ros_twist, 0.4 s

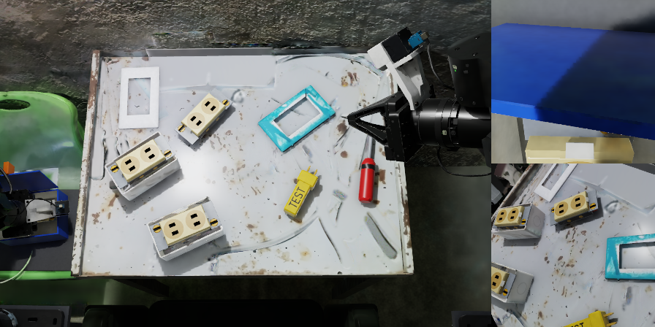R 280 -132 844, 27 76 -58, 63 -60 -49, 0. L 269 544 296, 20 4 -98, -97 -13 -20, 39. Camera -1 -8 1504, 31 4 -95, 1 -100 -3

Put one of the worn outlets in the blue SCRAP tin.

right_twist: {linear: {x: 0.000, y: 0.000, z: 0.000}, angular: {x: 0.00, y: 0.00, z: 0.00}}
right_gripper: {position: 0.000}
left_twist: {linear: {x: 0.001, y: 0.001, z: 0.000}, angular: {x: 0.01, y: 0.00, z: 0.01}}
left_gripper: {position: 0.054}
